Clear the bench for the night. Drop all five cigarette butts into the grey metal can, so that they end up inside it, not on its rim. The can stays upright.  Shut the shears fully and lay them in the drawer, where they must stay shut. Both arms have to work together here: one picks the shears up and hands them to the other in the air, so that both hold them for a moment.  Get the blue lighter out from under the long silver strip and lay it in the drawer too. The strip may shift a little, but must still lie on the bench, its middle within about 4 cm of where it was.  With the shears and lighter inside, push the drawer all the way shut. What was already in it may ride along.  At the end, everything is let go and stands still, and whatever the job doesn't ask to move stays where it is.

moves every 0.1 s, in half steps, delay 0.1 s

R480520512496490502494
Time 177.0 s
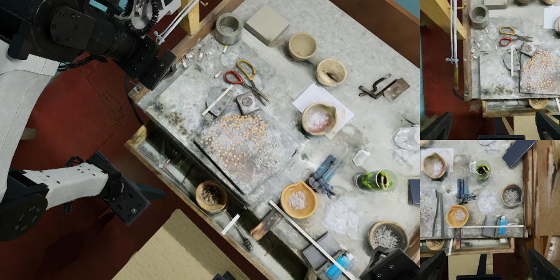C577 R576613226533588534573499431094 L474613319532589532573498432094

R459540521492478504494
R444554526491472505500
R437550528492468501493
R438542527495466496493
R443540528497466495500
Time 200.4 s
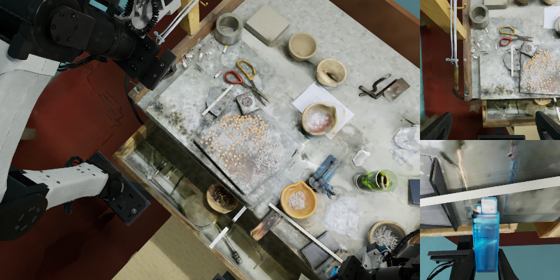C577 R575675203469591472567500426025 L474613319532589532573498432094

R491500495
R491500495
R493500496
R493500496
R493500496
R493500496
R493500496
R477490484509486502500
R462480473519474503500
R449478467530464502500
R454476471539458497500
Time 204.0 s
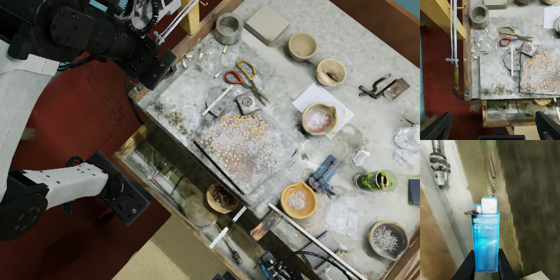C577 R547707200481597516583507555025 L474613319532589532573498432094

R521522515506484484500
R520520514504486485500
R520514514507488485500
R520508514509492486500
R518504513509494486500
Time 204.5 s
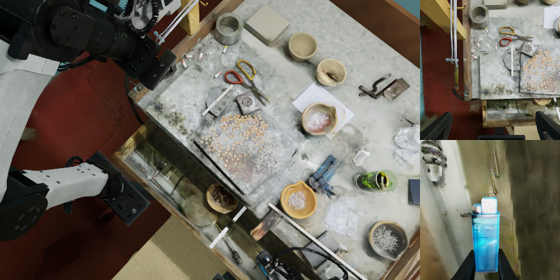C577 R547710201481597514579507561025 L474613319532589532573498432094

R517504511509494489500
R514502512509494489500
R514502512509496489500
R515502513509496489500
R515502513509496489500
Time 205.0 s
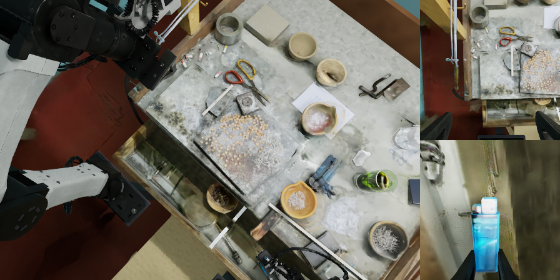C577 R548710201482597514579506561025 L474613319532589532573498432094

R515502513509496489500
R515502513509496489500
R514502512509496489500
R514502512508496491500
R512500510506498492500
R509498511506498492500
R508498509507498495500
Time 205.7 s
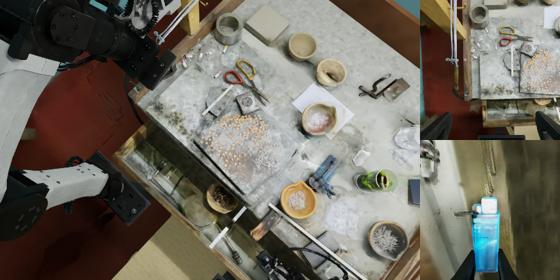C577 R549711201484598514578504562025 L474613319532589532573498432094

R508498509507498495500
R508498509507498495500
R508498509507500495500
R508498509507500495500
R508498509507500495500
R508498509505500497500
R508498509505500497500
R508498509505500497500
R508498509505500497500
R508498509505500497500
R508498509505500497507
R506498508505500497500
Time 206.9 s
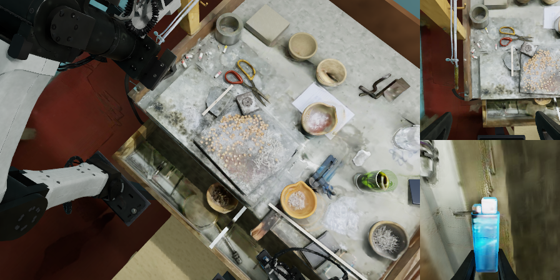C577 R549711201485598515578503562025 L474613319532589532573498432094

R504498508
R502498507
R500498506
R500496506504500498517 L522516511494486500493
R500496506503500500517 L546530523487474502493
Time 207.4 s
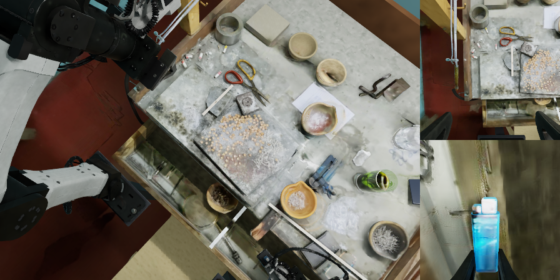C577 R550711201486598515578502562031 L475614319532589531574497432092

R500496506503500500511 L548532524487474502495
R500496506 L554534535489464504491
R500496506 L557526538494456500491
R499496504 L554518532497460500500
R496470502 L557522535498456499492
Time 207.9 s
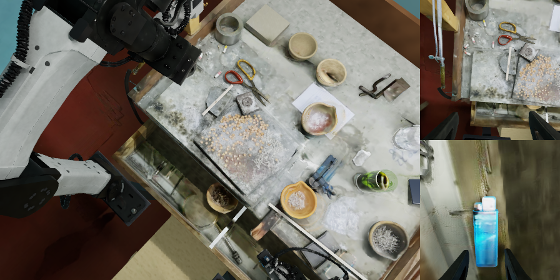C577 R550711201486598515578501563041 L486623321523594524583494444079

R493442496 L560524535500452500492
R485436493 L557520532501456498500
R472428487499500510500 L562526532501454498492
R463426482497500516500 L562530532504452498492
R467430483497500516500 L558524528504456498495
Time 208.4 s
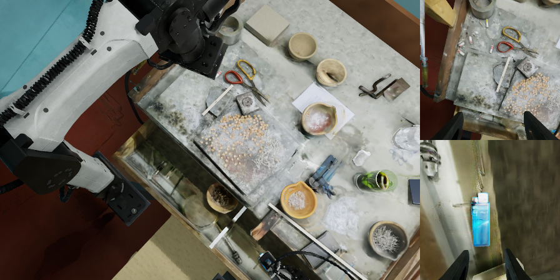C577 R551700202492598518577495564041 L497630325515596525593494465065

R462434499502508520500 L561532527504454498491
R450440513504516529500 L562536529504450498492
R453450518507518529500 L553530527507456498500
R456448534510526532500 L556538526507454498492
R457448545513534534500 L555542528507452498492
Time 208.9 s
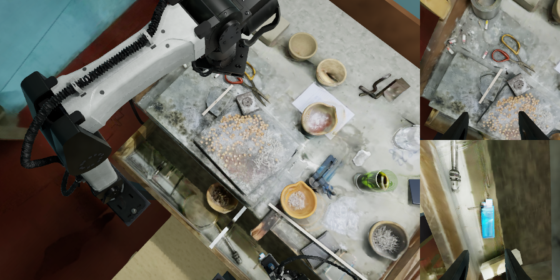C577 R546690204485596522581499559041 L508639327508596526599495487053

R464454543511530530500 L548532527507458498500
R467452548511536533505 L548544527507454498500
R466450555512540536505 L546548529507450498500
R473456548510534529500 L538538527507458498500
R476452553510538532500 L538548529506456500500
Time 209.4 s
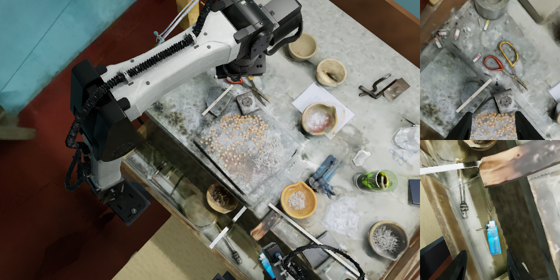C577 R542684212475592531588508547046 L517648330503596527599495509049

R477448559510540535500 L533554533506452500500
R482454550510534529500 L525542529507460501500
R484452557511536533500 L518554531504458501500
R484450562510540537500 L517558535504454501500
R489456553510532529500 L514544533506462500500
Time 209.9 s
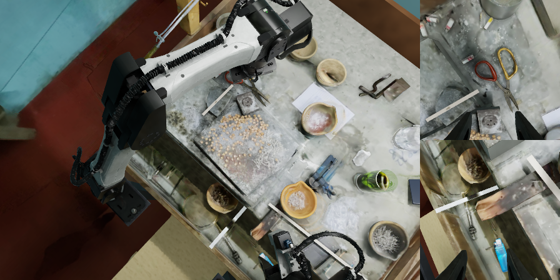C577 R538678221468585541593519531046 L523658334497596526594494532049

R491454560511534533505 L505554541504460501500
R493454567510536537505 L495558546502456501500
R500458562511530530500 L494546545502462501500
R506452573513530532500 L486550548500462503500
R509450583516534534500 L478548544500462503500
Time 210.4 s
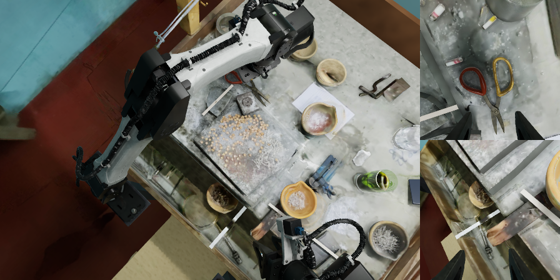C577 R534672230461577550592536516050 L526669340494597525585492551049

R507444597516536540500 L482540540500468503500
R509440604518536544500 L481536531500472503500
R512436607518536547505 L486526522500480503500
R515434609518534550505 L489520517500484503500
R514430611518532550500 L491514511500488503500
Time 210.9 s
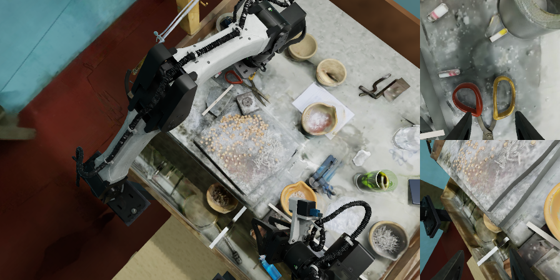C577 R532665244453564561581558501054 L525674346491597523577492564049

R514428611517528551500 L491514511499490504500
R514426608519524552500 L491512508499492504500
R516426605517522554500 L489512507499494504500
R517424601515518554500 L485514503498494506500
R516422599515514554500 L485514503498494506500
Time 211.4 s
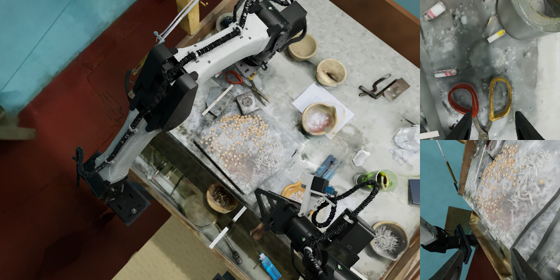C577 R532658260446546571558581491055 L526674346492597524575490565049

R518420596515512554500 L486514504498494506500
R517424588514510551500 L485514503498494506500
R517434567513506537500 L485514503498494506500
R521434559513504532500 L485514503498494506500
R520436554512502529500 L485514503498494506500
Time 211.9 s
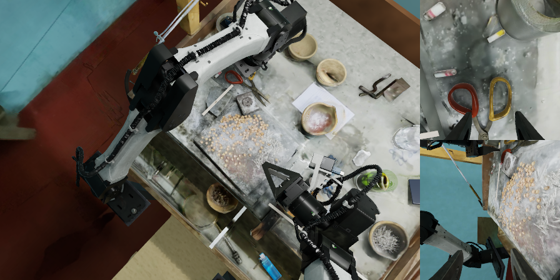C577 R533650273440527576525596486055 L526674346492597524575490565049

R520440551512500526500 L485514503498494506500
R515450541512500520500 L486514504498496506500
R516452537510500516500 L489512501498496506500
R517454533511500515500 L491508498498498506500
R518458531510500513500 L494502498
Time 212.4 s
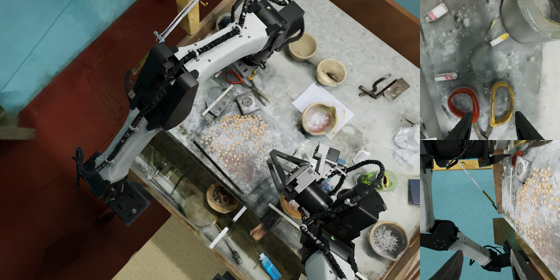C577 R535646278439517577508598485055 L524676347491597523574492567049

R518462528509498511500 L494498498
R517462527511498509500 L494498498
R517462527512500507500 L494498498
R515466523512500505500 L494498498
R514470520512500502500 L494498498
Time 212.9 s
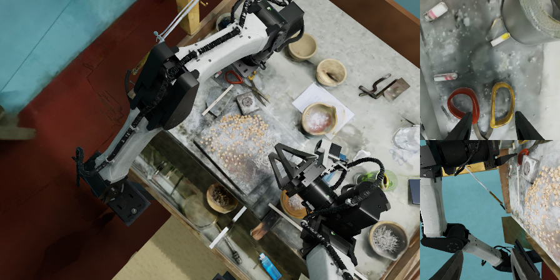C577 R536644280437512577499599483055 L525676347491597523574492567049

R513474516511500499500 L494498498
R511478515511500496500 L494498498
R511480515512500495500 L494498498
R511482515511500493500 L494498498
R510482513512500492500 L494498498
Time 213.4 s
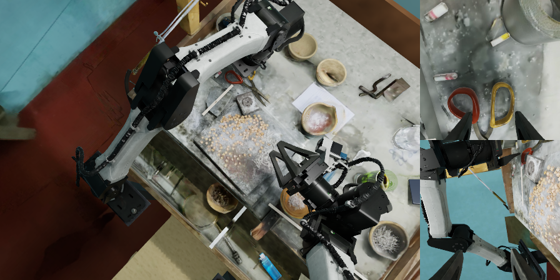C577 R537642281437510577496598483055 L524676347490597522574492567049

R510484513511500493500 L494500498
R511484512511500493500 L496500499
R511484512511500493500 L496500499
R510484513511500493500 L496500499
R510484513511500493500 L496500499
R511484512511500493500 L496500499
R511484512511500493500 L496500499
R510484513511500493500 L496500499
R511484512512500492500
R511484512512500492500
R510484513511500493500
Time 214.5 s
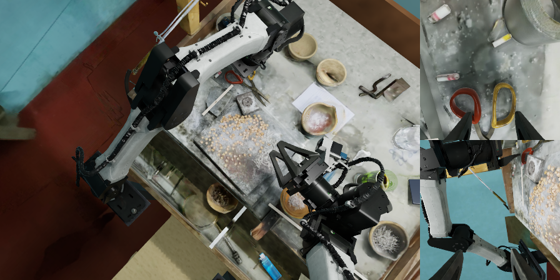C577 R537642281437510577496599483055 L524676347489597522574493567049

R511484512511500493500
R511484512512500492500
R510484513512500492500
R511484512511500493500
R510484513512500492500
R510484513512500492500
R512484513512500492500
R512484513512500492500
R511484512512500492500
R510484513511500493500 L497506500
R511484515511500493500 L496510502499500502500
R512484513512500492500 L493516502497498503500
R511484512512500492500 L493522502
R512484513512500492500 L492526501496498505500
R512484513512500492500 L493524502496498505500
R511484515512500492500 L492526501496498505500
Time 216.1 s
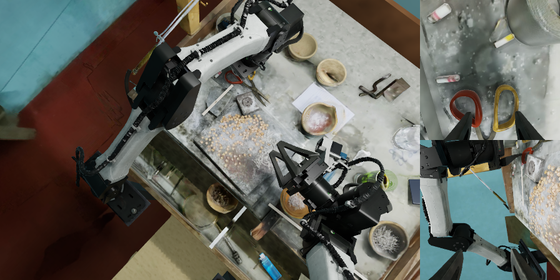C577 R537642281437510577496598483055 L524678347488597521574494567049

R512484513512500492500 L492526501496498505500
R512484513512500492500 L493520502
R512484513512500492500 L493520502496500505500
R512484513512500492500 L492524501496500505500
R512484513512500492500 L492522501
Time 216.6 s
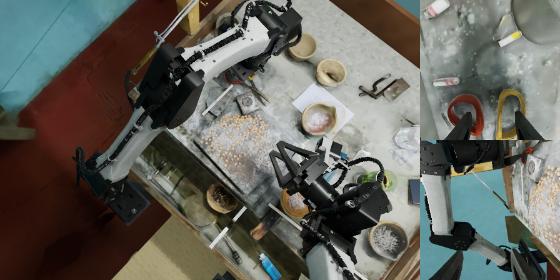C577 R537642281437510577496599484055 L523682346485597519574498568049

R511484512511500493500 L493520502496500505500
R508486506508502494500 L493520502
R505490504505502497500 L492522501
R503494503 L493520502496500505500
R503496503 L500500500500500500500
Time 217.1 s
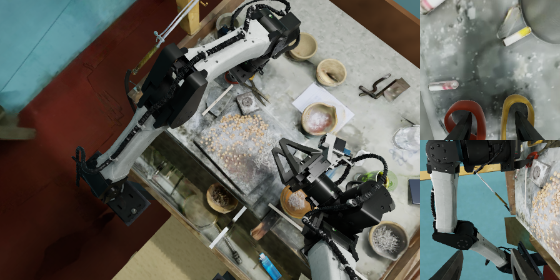C577 R538641283437509577498599488055 L522684346484597518574500568049

R504498501
hold
hold
hold
L500502500500500500493
L500500500500500500493
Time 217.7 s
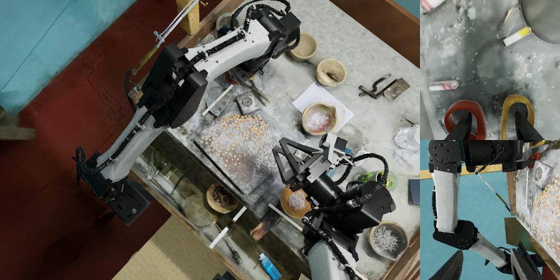C577 R538640283437508577499599489055 L522684346483597518574500568048

L500500500500500500486
L500500500500500500486
L500500500500500500486
L500500500500500500486
L500500500500500500486
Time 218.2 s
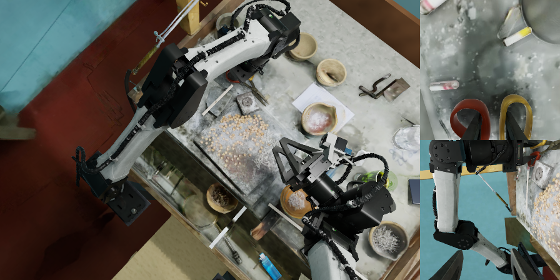C577 R538640283437508577499599489055 L522684346483597518574500568024

L502500501500500500488
L502500501500500500490
L502500501500500500494
L502500501500500500494
L502500501500500500494
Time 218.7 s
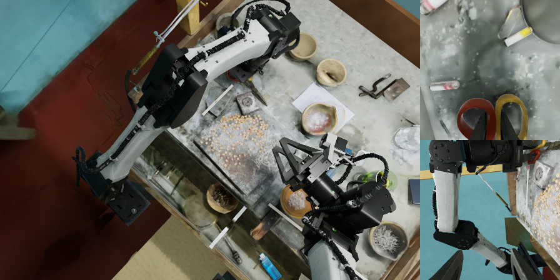C577 R538640283437508577499599489055 L522684346483597518574500568016

hold
hold
hold
L512462502505500488490
L523424504508502478490
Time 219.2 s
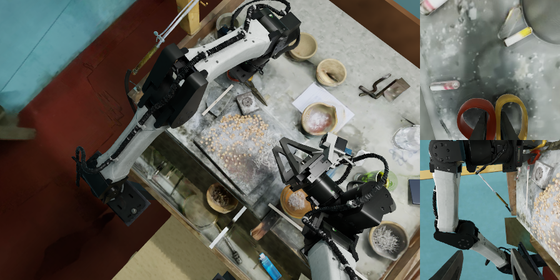C577 R538640283437508577499599489055 L522684346483597518574501568016

L541404498502504463490
L562382492500506448490
L576370488497510435490
L583372489497512429490
L580384489497516429490
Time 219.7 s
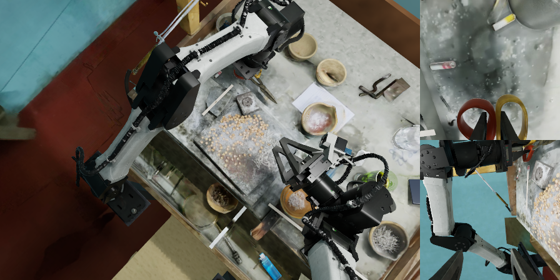C577 R538640283437508577499599489055 L529673344502599515573488567016

L578400488495518431490
L577412486497522432490
L580410489501524430490
L580404492505526426490
L582396493509528424490
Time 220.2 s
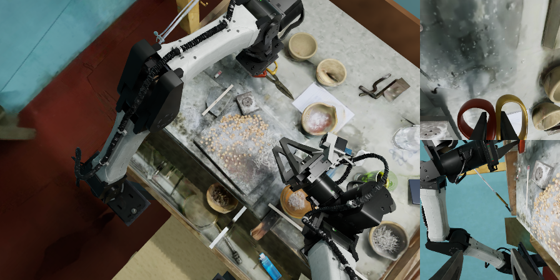C577 R538640283437508577499599489055 L537667341527596508572474565016

L578394495513528422490
L576392493516528422490
L570394491519530422490
L569390490521532419490
L562388489524532418490
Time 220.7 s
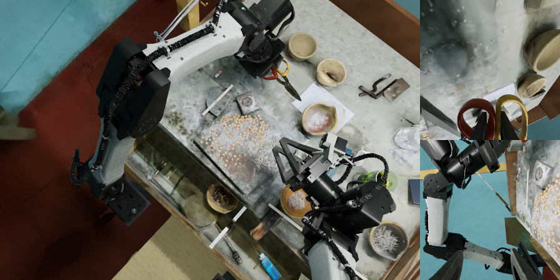C577 R538640283437508577499599489055 L545664337556583502566453558016

L557384485527534418490
L549382479531534416490
L542378472532536415490
L532378465534536416490
L527374462537538416490
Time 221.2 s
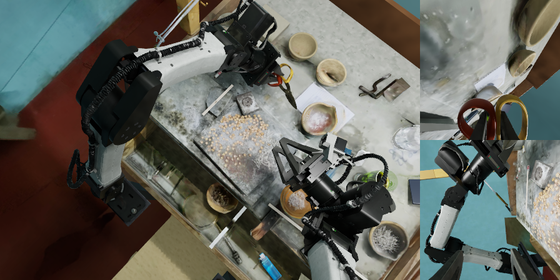C577 R538640283437508577499599489055 L548664333576565497557436551016

L516370453537538416490
L507370445540538416490
L496368436538540417490
L490368429538542417490
L484368426539542420490
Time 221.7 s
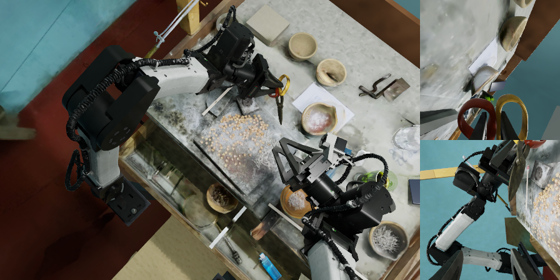C577 R538640283437508577499599488055 L547663324591540489541418540016

L480370428536540426490
L479374432535536433490
L483380449534528445490
L482392453531526450490
L479402454529524456490
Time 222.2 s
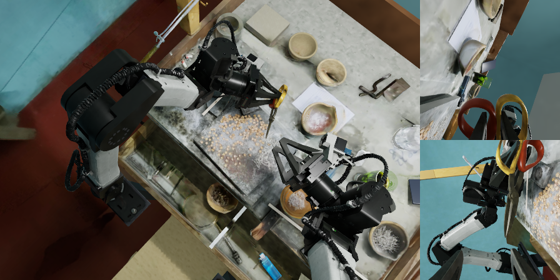C577 R538640283437508577499599488055 L545657315596517478523407530015

L477412452528524461490
L477422452525524464490
L478426455525522464490
L478430455524522465490
L476440454523520470490
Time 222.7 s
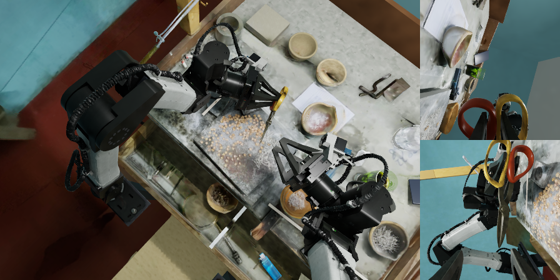C577 R538640283437508577499599488055 L543652311596507473514404525015

L478446455522520471490
L479454459521518476490
L481456466518516479490
L483464470518514481490
L485468472517512483490
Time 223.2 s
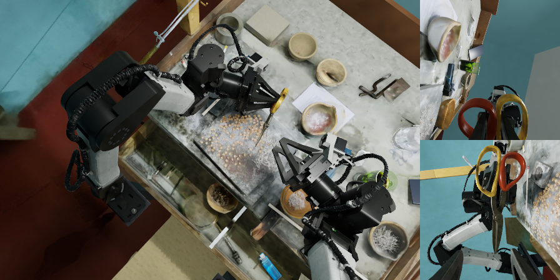C577 R538640283437508577499599488055 L542649309595503470510403523015

L485468472516512484490
L485470472516512484490
L483470473516512484490
L485470472516512484490
L485472472516512484490
L485472472516512484490
L483472473516510484490
L483472473514512486490
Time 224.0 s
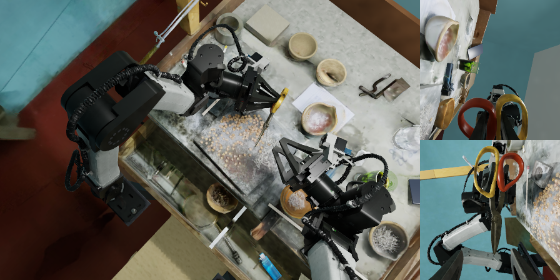C577 R538640283437508577499599488055 L542648309595502469509403522015

L485472474514510486490
L485472474516512484490
L486472473517512486490
L485472474517510486490
L486472473514510486490
L485472474514510486490
L485472474514510486490
L487472476516510487490
L485472474517510486490
L485472474514510486490
L487472476514510486490
L485472474514510486490
L485472474516510487490
R490504518497498503500 L492486488508506494490
R483508536493496505500 L500502500500500500490
R479508547493494505500
R479496553496494505500 L498492496
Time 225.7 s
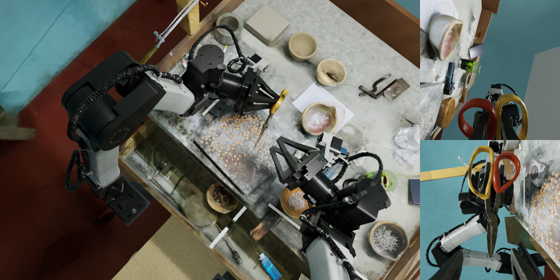C577 R535644285435510576496599484055 L542651309595504470513404526015

R487484549 L497476495508504491490
R493482536 L498468493512504489490
R497480531502500501500 L499466492513504488490
R497478531 L499466492513504488490
R496478533504498501500 L496464492514506486490
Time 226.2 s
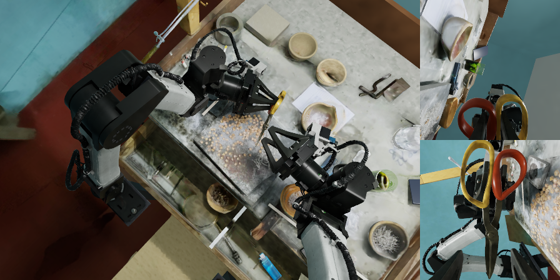C577 R533645290434511574494598481055 L542653310595506470515405529015

R494480532 L496464492514506486490
R493480530504496501500 L496464492514506486490
R494478532 L498464490514506486490
R495476527506498500500 L498464490514506486490
R498476521 L498464490514506486490
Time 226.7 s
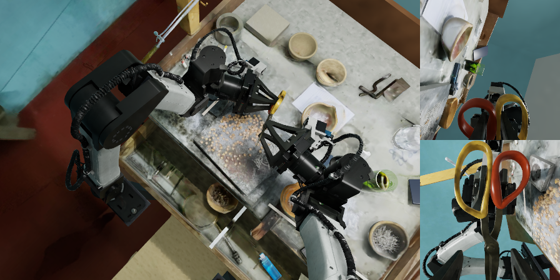C577 R532646293433511573493597479055 L542653310595506471515405529015

R500476518506500500500 L498464490514506486490
R501476517507500498491 L498462490514506486490
R501476517507498498491 L498464490514506486490
R500474516508498496482 L498464493513504488490
R500476516508498496482 L498464493513504488490
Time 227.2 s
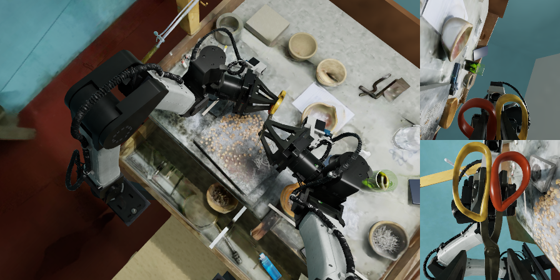C577 R532646294433511573492597478041 L542653310595506471515405529015

R500476516507498498482 L498464493513504488490
R498476514507498498482 L498464493513504488490
R500474513508498496483 L498466493513504488490
R500470513508500496486 L496470492512504489490
R500468513509500495488 L495472493512504489490
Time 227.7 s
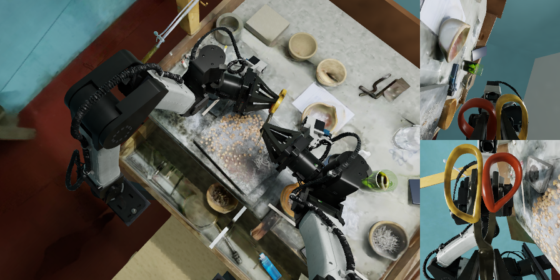C577 R532647294433511573492597477016 L543652310596505471514405528015

R500468513508500496493 L495472493512504489490
R500468513508498496493 L496472492512504489490
R500468513508498496493 L496472492512504489490
R500468513508498496490 L496472492512504489490
R500468513508498496490 L496474492512504489490
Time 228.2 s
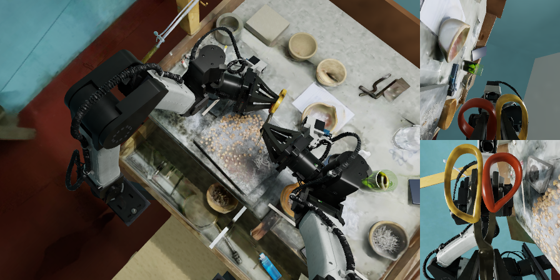C577 R532647294433511573492597477016 L543652310596505471514405528015

R500470513508500496490 L496474492511504491490
R500470513508500496490 L496474492511504491490
R500470513507500498490 L496476492511504491490
R498470512507498498490 L496476492509504492490
R500470513507498498490 L496476492509504492490
R498472512507500498490 L496476492509504492490
R500472513507500498490 L496476492509504492490
R501472511507500498490 L496476492509504492490
R498470512507498498490 L496478492509504492490
R499472510507498498490 L496478492509504492490
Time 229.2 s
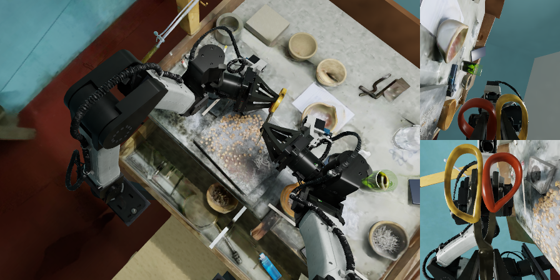C577 R532647295433511573493597478016 L542651311596504472512405527015

R499474510507500498490 L498480490509504492490
R501476508 L498484487508506494490
R501476508 L498484487508506494490
R501476508 L498484487508506494490
R501476508 L498486487508506494490
R501478508 L498486487505506494490
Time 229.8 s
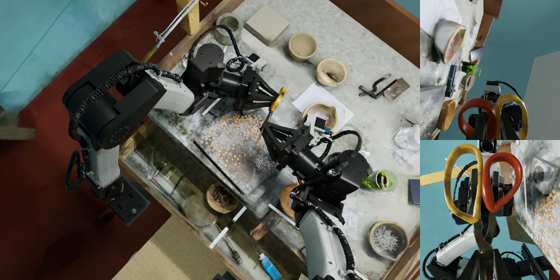C577 R531646295432511573493598479016 L542651311596504472512404526015

R502480507 L498488487505506494490
R502480507 L499490486504506495490
R502482507 L499492486504506495490
R502482507 L499492486504506495490
R502482507 L499492486504506495490
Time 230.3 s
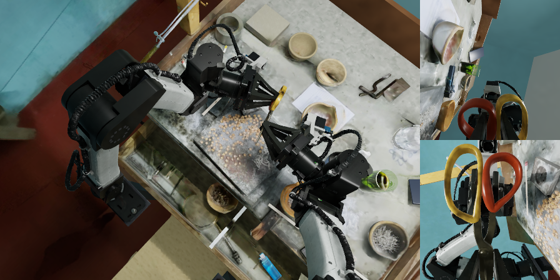C577 R531646295432510573494598481016 L542650311596503472511404525015

R502482507 L499492486503506497490
R502482507 L499494486503506497514
R502482507 L499494486503506497513
R503484505 L500494484503506497511
R500488503 L500506487
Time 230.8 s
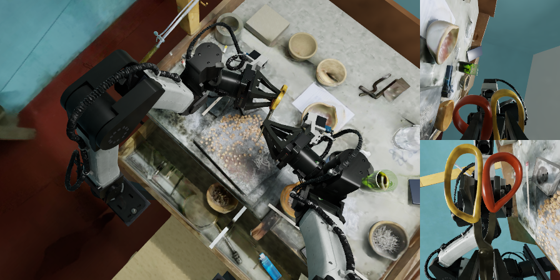C577 R532645296433510573492598480016 L542648311596501471508403522027

R499490502 L502510488
R499490502 L502510488
R499490502 L502510488
R499490502 L502510488
R499490502 L473510498497504503500
R499490502 L444508508497504503500
R500490500 L416510516496504505500
R504490501 L430510512496504505500
R506492500 L446526536506498505500
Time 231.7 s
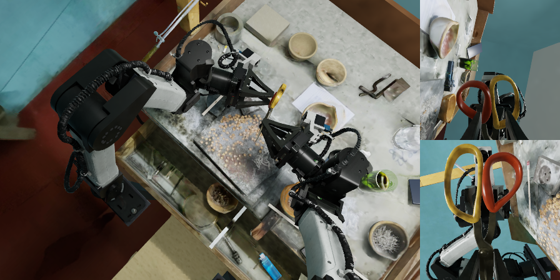C577 R531645296433510573492598480016 L535647312595501469508403521027

R504492498 L461546553512494507500
R503492497 L466554555512492510500
R503494497 L482560574517486514500
R504494495 L500562584524482518500
R504494495 L513554584528480523500
